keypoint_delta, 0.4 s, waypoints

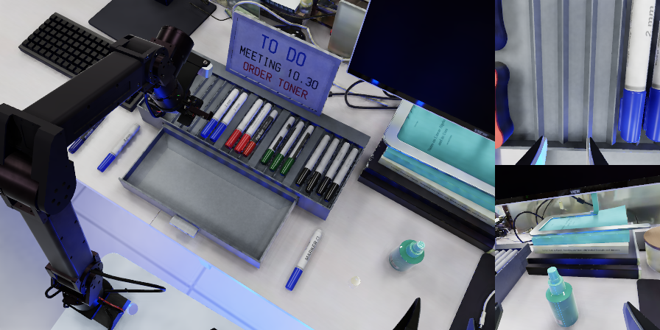R 305 702 79, 30 8 95, 94 17 -31, 88. L -137 768 490, 12 97 21, 87 0 -50, 29. Camera 867, 0 90 43, 100 0 0

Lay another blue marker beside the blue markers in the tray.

R500500500500500500500500500 L342524454507499500500499506
